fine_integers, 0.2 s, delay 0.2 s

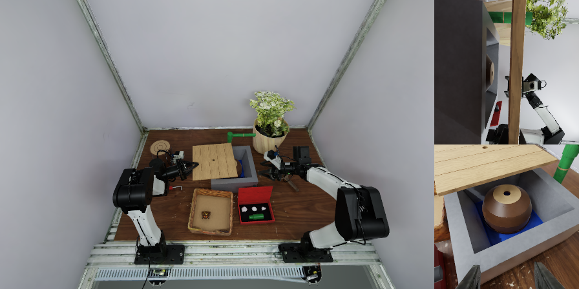R 338 -158 148, 33 82 -46, 93 -37 0, 54. L 357 167 155, 33 -94 -1, 2 0 100, 6. Camera -121 62 873, 65 0 -76, -1 -100 -1
33780,-15767,14845,-18885,-12804,-11399,5432,35725,16657,15526,15591,2833,2517,617

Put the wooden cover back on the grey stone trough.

33801,-15762,14851,-18888,-12819,-11405,5468,36716,12175,12755,15624,2485,2306,0
